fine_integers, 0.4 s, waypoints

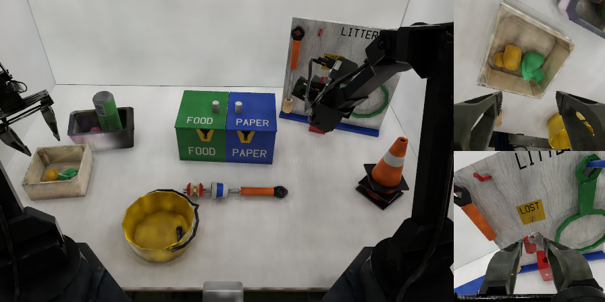R 525 -258 183, 95 -27 -18, -31 -91 -29, 34. L 342 437 136, -13 -29 -95, 53 -83 18, 65. Camera -257 -6 697, 72 1 -70, 1 -100 0
52514,-25813,18260,-23046,6784,-20008,3391,34211,43683,13563,27751,7696,-3022,6490

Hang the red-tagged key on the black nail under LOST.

52904,-25805,18854,-22900,6708,-20111,2799,34198,43674,13544,27750,7684,-3040,6640
